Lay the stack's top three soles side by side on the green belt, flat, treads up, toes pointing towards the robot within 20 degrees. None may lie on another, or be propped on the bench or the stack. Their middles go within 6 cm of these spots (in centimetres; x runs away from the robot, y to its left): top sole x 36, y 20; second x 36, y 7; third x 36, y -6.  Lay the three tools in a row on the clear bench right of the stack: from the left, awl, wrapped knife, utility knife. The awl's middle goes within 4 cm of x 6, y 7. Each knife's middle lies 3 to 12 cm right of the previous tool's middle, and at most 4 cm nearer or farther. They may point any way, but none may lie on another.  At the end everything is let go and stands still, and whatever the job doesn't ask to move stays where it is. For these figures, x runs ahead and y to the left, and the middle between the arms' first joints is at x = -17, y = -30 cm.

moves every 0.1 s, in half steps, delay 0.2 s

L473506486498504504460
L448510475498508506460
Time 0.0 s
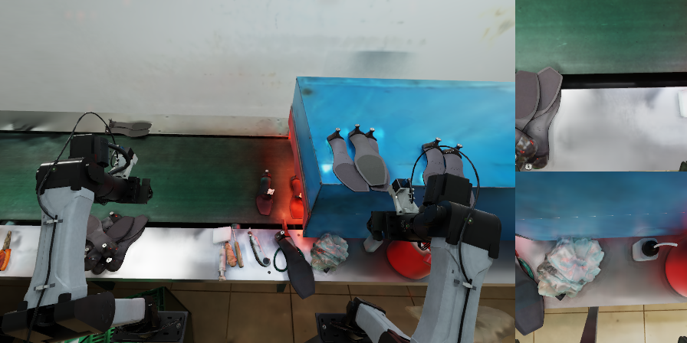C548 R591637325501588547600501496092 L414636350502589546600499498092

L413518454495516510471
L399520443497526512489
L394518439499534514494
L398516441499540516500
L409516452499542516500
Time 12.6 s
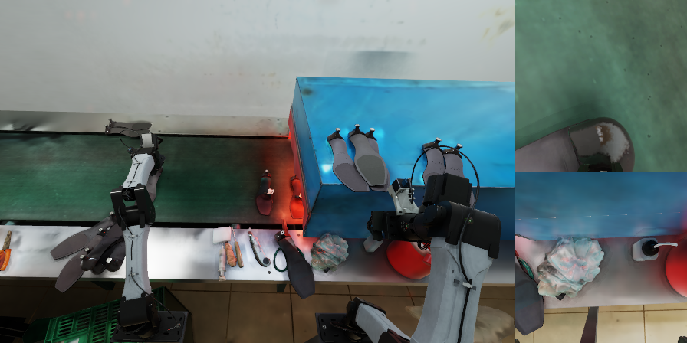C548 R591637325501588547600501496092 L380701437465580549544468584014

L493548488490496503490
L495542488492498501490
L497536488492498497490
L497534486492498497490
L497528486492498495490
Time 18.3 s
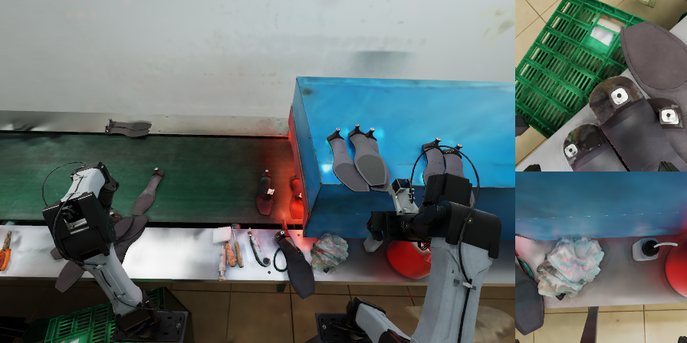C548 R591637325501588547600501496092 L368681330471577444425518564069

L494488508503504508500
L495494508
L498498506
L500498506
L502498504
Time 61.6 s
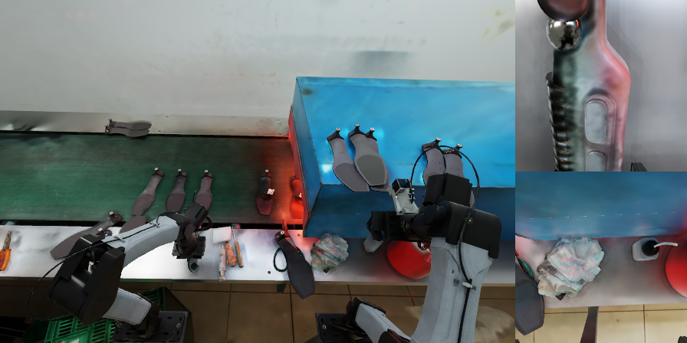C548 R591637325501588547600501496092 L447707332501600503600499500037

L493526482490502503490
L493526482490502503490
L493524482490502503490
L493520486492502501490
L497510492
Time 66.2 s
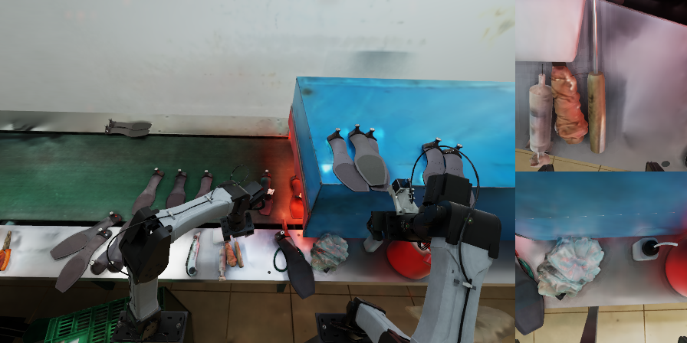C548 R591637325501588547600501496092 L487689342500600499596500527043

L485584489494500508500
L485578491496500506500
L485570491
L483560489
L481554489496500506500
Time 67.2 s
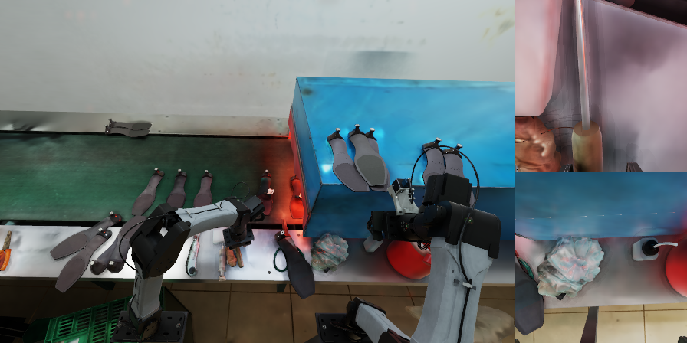C548 R591637325501588547600501496092 L487709342500600499596500527032

L486514493
L486514493
L486514493
L488510495
L492506499
L494504500
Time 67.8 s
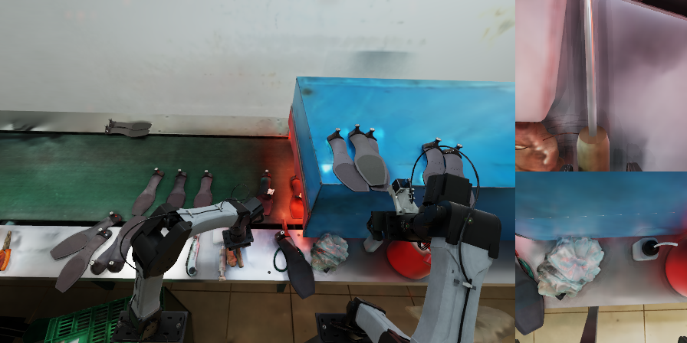C548 R591637325501588547600501496092 L486710341499600498596501527032

L498502500
hold
hold
hold
L500500500500500500476
L500500500500500500476
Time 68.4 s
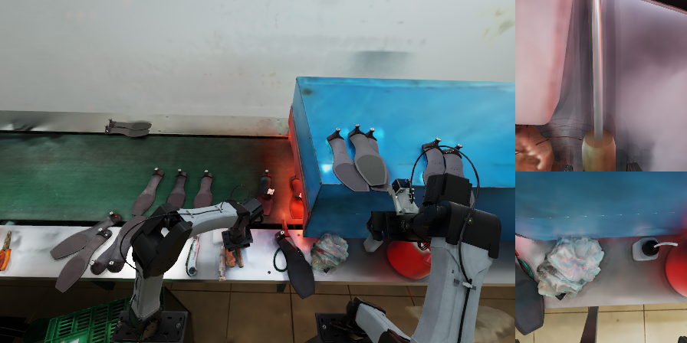C548 R591637325501588547600501496092 L486711341499600498596502527032

L500500500500500498490
L500500500500500498492
L500500500500500500492
L500500500500500500492
hold
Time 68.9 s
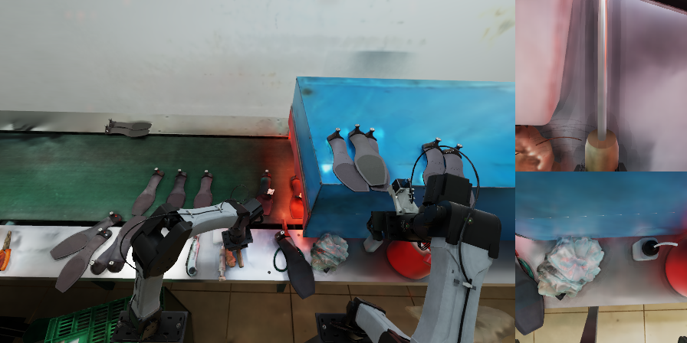C548 R591637325501588547600501496092 L486711341499600498596502527018

hold
L508488506504500496490
L515476513506500492490
L513456513506500492490
L513436513506500492490
L509420509504500494490
L508410506504500496490
L511426511506500492490
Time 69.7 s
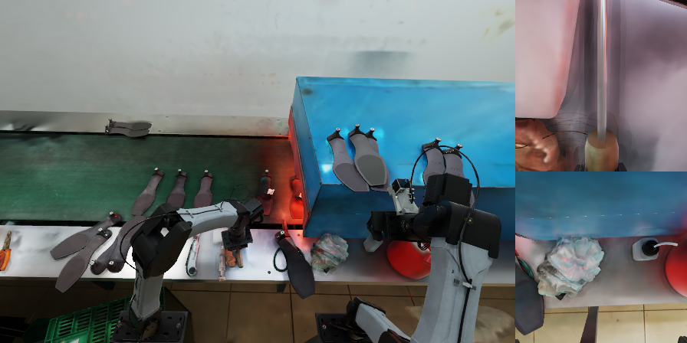C548 R591637325501588547600501496092 L485709340497600496596504527018

L515446515509500491490
L513460513509500491490
L513462513508500493490
L513462513509500491490
L513462513509500491490
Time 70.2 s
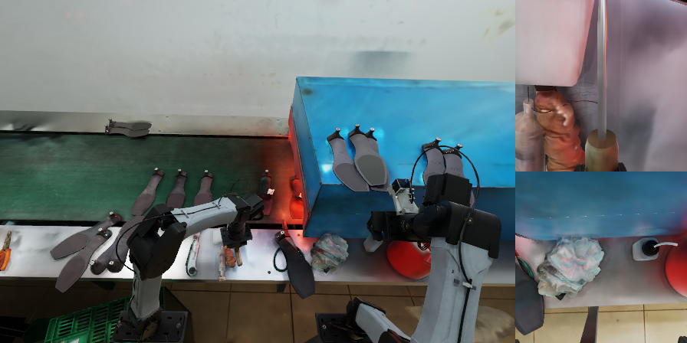C548 R591637325501588547600501496092 L485703340496600495596505527017

L511466511506500492490
L508478506504500494490
L504492502
hold
hold
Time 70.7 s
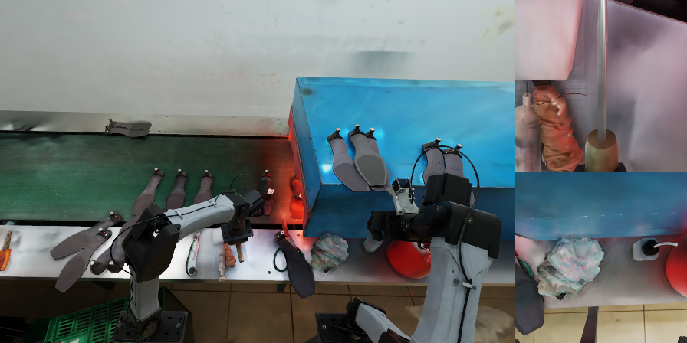C548 R591637325501588547600501496092 L486698341500600499596501527017

hold
L472500496500502500490
L444500494500506500490
L399502488498510502490
L377506484498516502490
L355508479496520502490
L349508476498526502490
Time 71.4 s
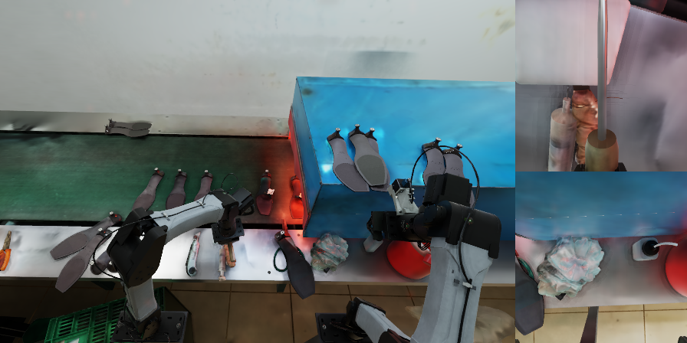C548 R591637325501588547600501496092 L473697341500600499597500526017

L345510476498530502490
L347510474496532502490
L347512474496534502490
L349514472494536502490
L362520469494538502490
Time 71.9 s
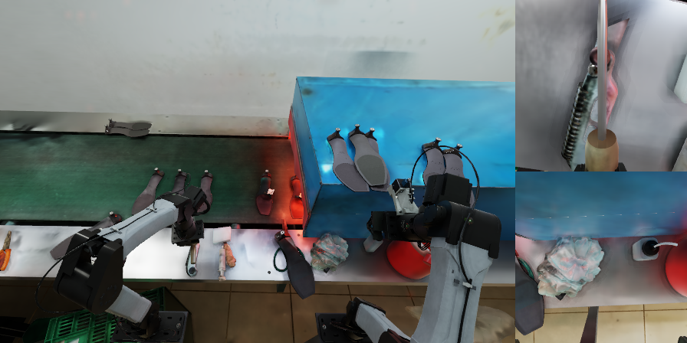C548 R591637325501588547600501496092 L440695338501600501598499519017

L374526470494538502490
L396542469492536501490
L413556476494532500490
L447568479492528499490
L471580476488522497490
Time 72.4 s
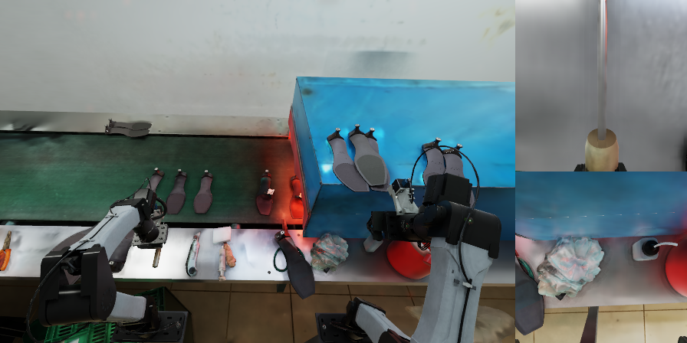C548 R591637325501588547600501496092 L413698336500600503600500508017

L492576475486516497490
L498564474486508497490
L502544476488504497490
L501534478488502497490
L501528480490502497490
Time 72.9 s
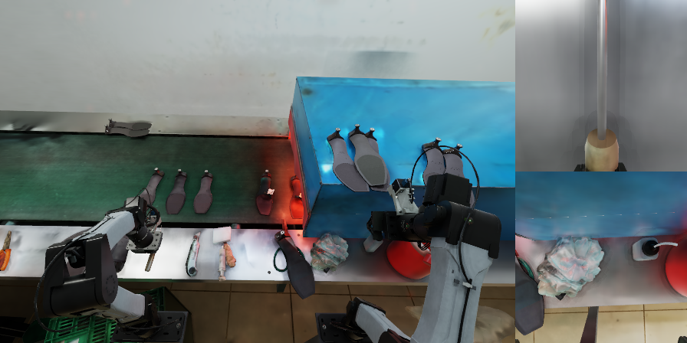C548 R591637325501588547600501496092 L409707336500600503600500499017

L503526480490502497490
L503524478490500497490
L503526478488500497490
L503520482490500497490
L501512492
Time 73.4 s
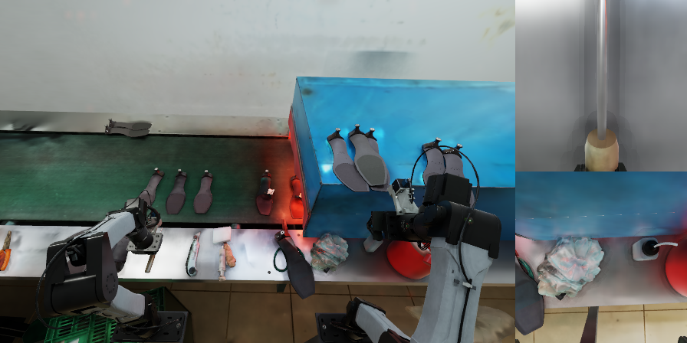C548 R591637325501588547600501496092 L409709335500600500600500498017

L500504496
hold
hold
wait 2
L500500500500500500529
L500500500500500500529
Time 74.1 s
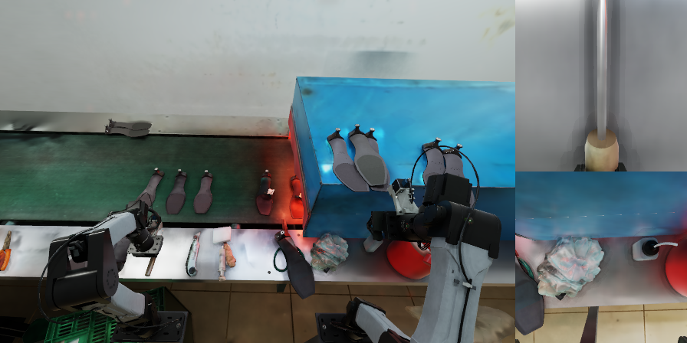C548 R591637325501588547600501496092 L409711333501600498600499498017

L500500500500500500519
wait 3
L497480514506500502500
L494462526512500503500
L510428527512498503500
L526398530514496503500
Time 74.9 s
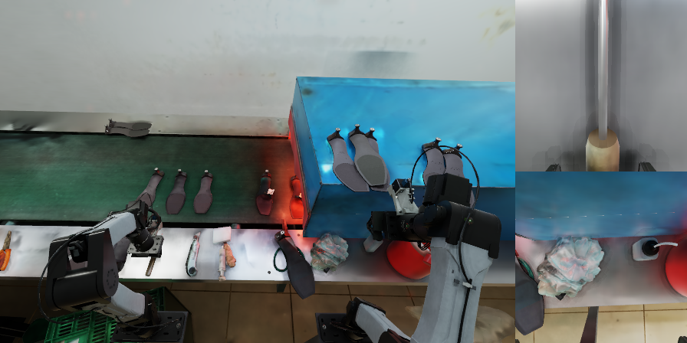C548 R591637325501588547600501496092 L409710333501600498600499498046

L576396527514492503500
L619410518510486501500
L650438506504478500500
L658454506504468500500
L662464510506462498500
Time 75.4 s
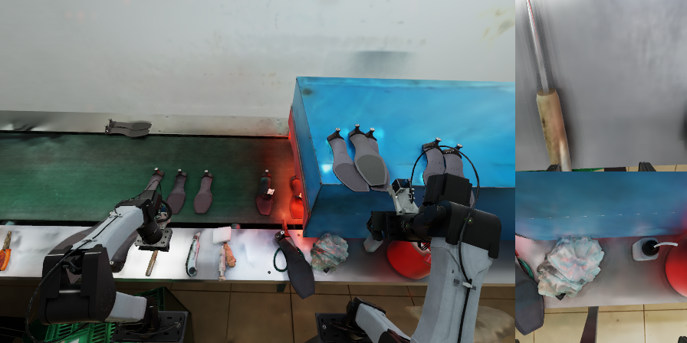C548 R591637325501588547600501496092 L426696333500600496600500494046

L664470512506458498500
L658474508504458498500
L650476508502460498500
L634476507502462498500
L622478506502466498500
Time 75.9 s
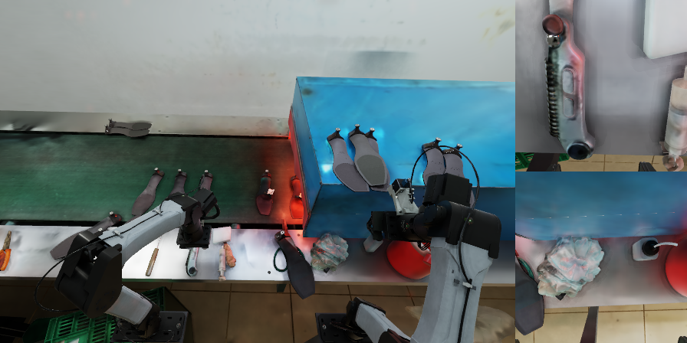C548 R591637325501588547600501496092 L459692334499600498600501505046

L602480504502472496500
L590480504504476496500
L570482502502480496500
L558484500502484496500
L536486500502488498500
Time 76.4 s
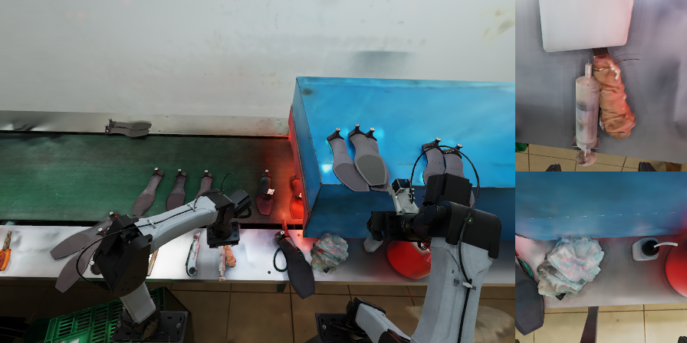C548 R591637325501588547600501496092 L478690335499600498598502517046

L524488500500492498500
L516488499500494498500
L516488499
L514488499
L516488499
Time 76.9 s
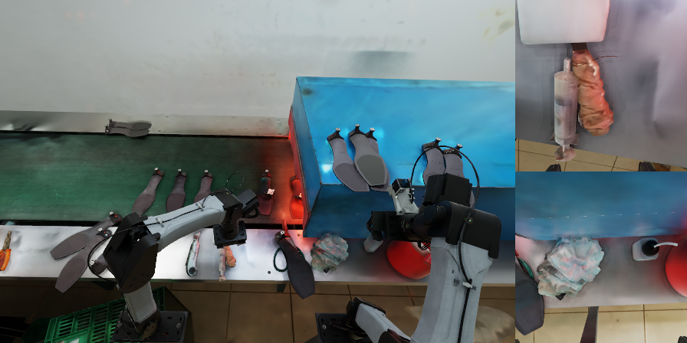C548 R591637325501588547600501496092 L481690335498600498598502521046

L512490499
L508496499
L504498498
hold
hold
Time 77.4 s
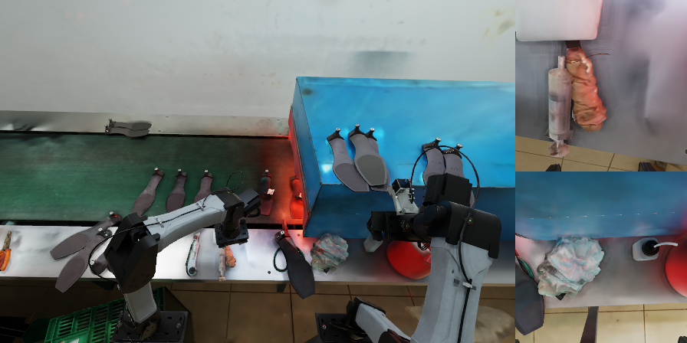C548 R591637325501588547600501496092 L483689335499600499597501523046

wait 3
L496526500
L492554501500498500500
L486576495498496502500
L479586489496494506500
L475578488496494506500
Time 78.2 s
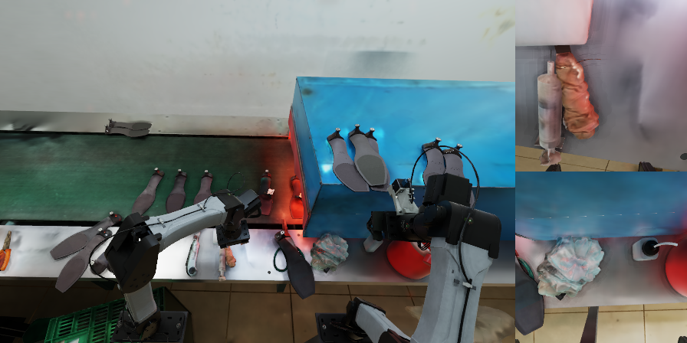C548 R591637325501588547600501496092 L484694336501600500597499523046

L471570488496496506500
L469558488496496504500
L469552488496498504500
L473544490
L479538491
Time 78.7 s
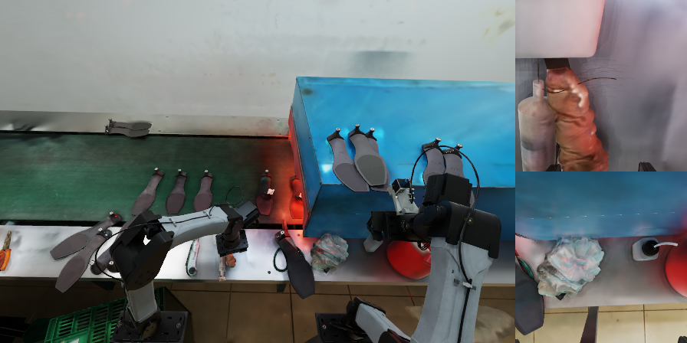C548 R591637325501588547600501496092 L482705334501600500597499524046

L480526493
L480518495
L482514495
L484514495
L482514495
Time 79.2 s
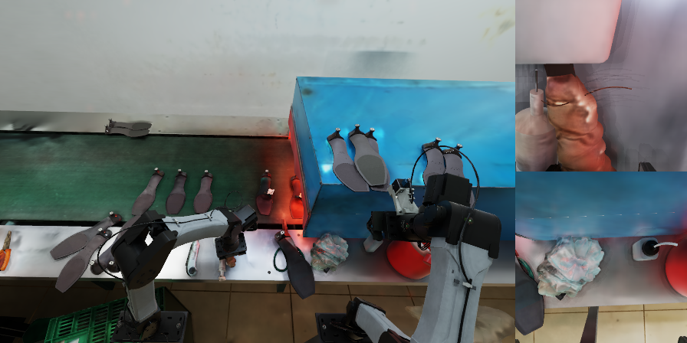C548 R591637325501588547600501496092 L481709333500600499597500524046

L482514495
L486510497
L492504501
L496502502
hold
hold
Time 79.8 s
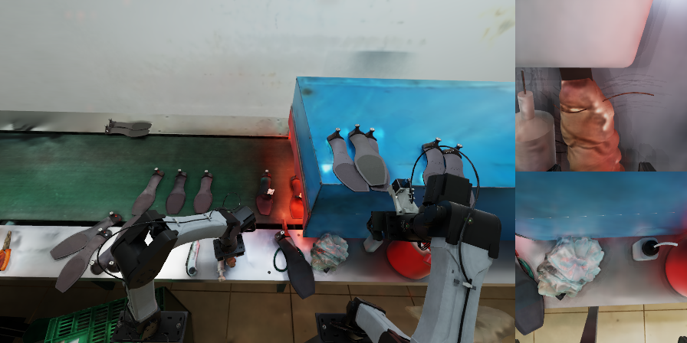C548 R591637325501588547600501496092 L479710333499600498597501525046

hold
hold
L500500500500500500478
L500500500500500500478
L500500500500500500489
L500500500500500500491
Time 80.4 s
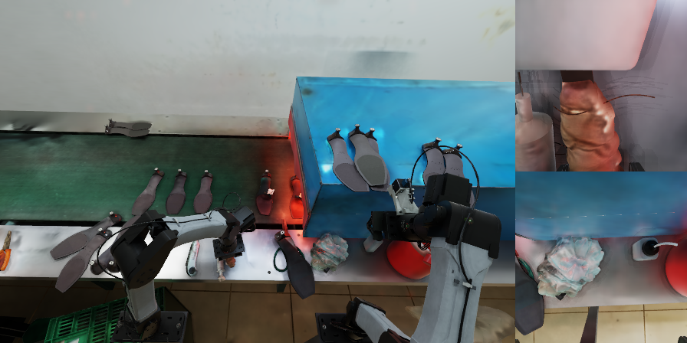C548 R591637325501588547600501496092 L479710333499600498597501525033

L500500500500500500491
L500500500500500500491
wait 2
L510488501504500496490
L518478501506500494490
L518458499506500494490
L516436497506498494490
L512422495506498496490
L512414495506498496490
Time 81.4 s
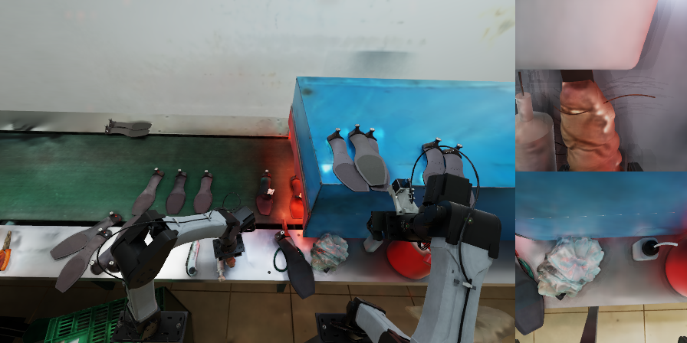C548 R591637325501588547600501496092 L479710332498600497597502525033

L516434501506498494490
L520454505508498493490
L520466507508498493490
L518468505508498493490
L518470505508500493490
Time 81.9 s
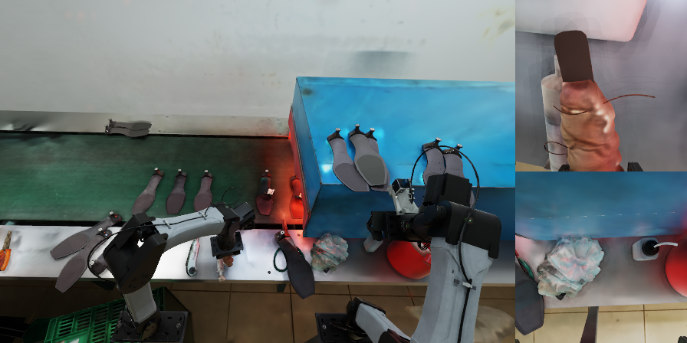C548 R591637325501588547600501496092 L478702330497600495597504525033

L518470505508500493490
L516472505506500494490
L508482505
L504494502
hold
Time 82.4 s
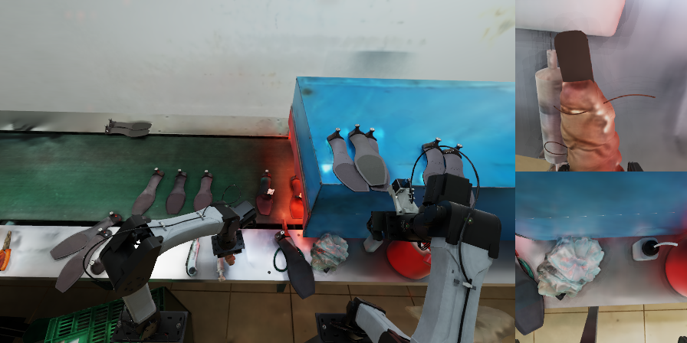C548 R591637325501588547600501496092 L480698331500600498597501525033

hold
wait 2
L470500502500504500490
L440498504500508500490
L396500503500516502490
L363506505498522504490
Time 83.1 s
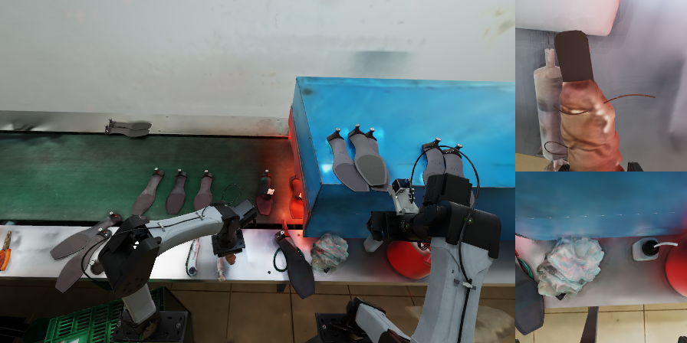C548 R591637325501588547600501496092 L479698331500600499597500525033

L343510504498530504490
L336510502498538504490
L344514498498542504490
L352520497496544504490
L376540492494542504490
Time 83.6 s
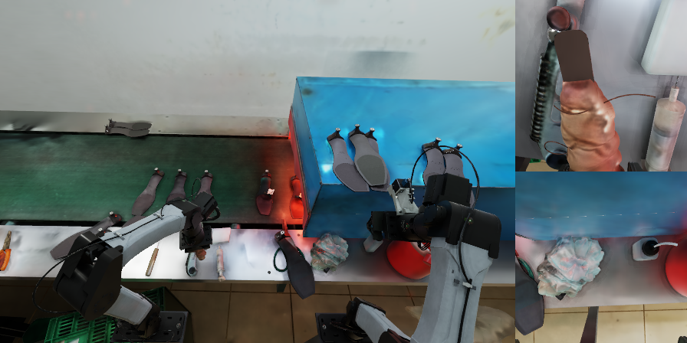C548 R591637325501588547600501496092 L448695335502600501598498518033

L394556489494538504490
L431568488494532502490
L455574485492526501490
L475570480490518501490
L482566475488512501490
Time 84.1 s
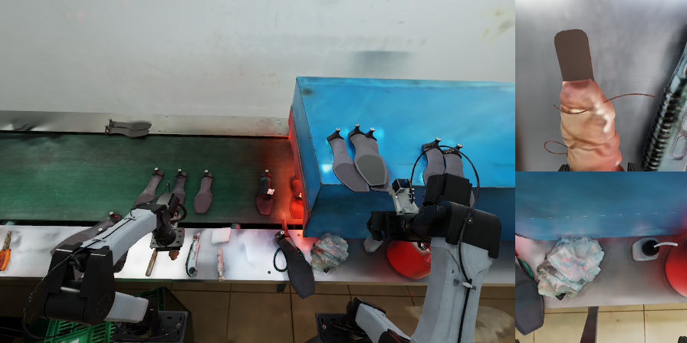C548 R591637325501588547600501496092 L429703337501600504600499503033

L487546477488508501490
L489532477490504501490
L491526479490504501490
L491524481490502501490
L491522481492502501490
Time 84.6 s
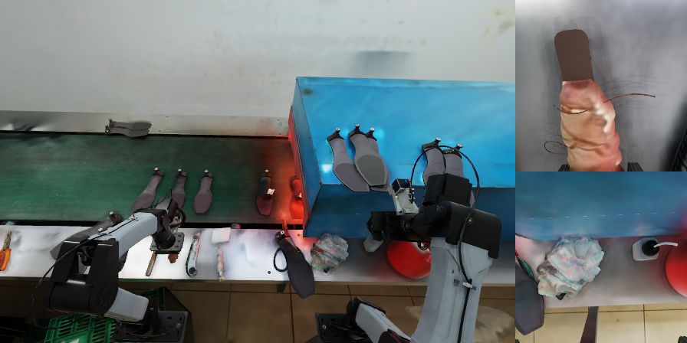C548 R591637325501588547600501496092 L428708336501600502600499499033

L491522481492502501490
L493518484492502501490
L495512492
L496506496
hold
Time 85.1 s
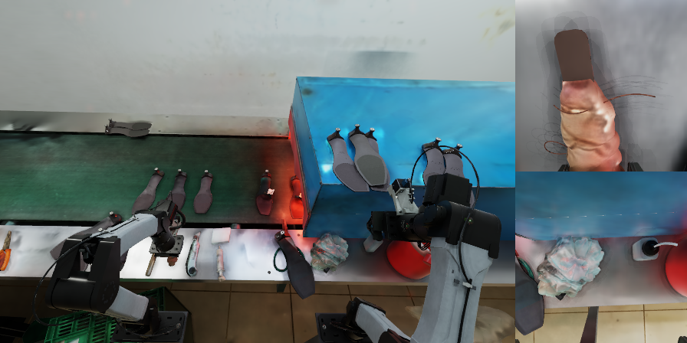C548 R591637325501588547600501496092 L427710334500600498600500498033

hold
hold
L500502498500498500522
L500500498500498500522
L500500500500498500514
